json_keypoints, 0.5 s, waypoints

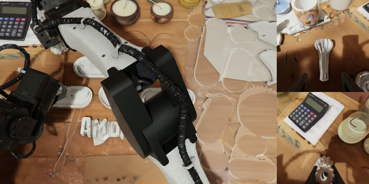R 499 170 99, 52 44 -73, 65 -76 0, 24. L 264 250 74, 39 63 -68, 85 -52 0, 59. Camera 43 -66 625, 46 1 -89, 1 -100 0
{"right": {"points": [437.2, 116.9, 186.3, 485.3, 186.9, 98.7, 513.7, 153.3, 98.5]}, "left": {"points": [217.3, 175.1, 155.2, 297.3, 229.7, 74.0, 229.9, 271.1, 74.0]}}

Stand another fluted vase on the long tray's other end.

{"right": {"points": [438.4, 116.6, 207.7, 494.2, 182.3, 123.1, 511.8, 161.5, 123.0]}, "left": {"points": [217.3, 175.1, 155.0, 296.7, 230.1, 73.8, 230.3, 270.8, 73.9]}}
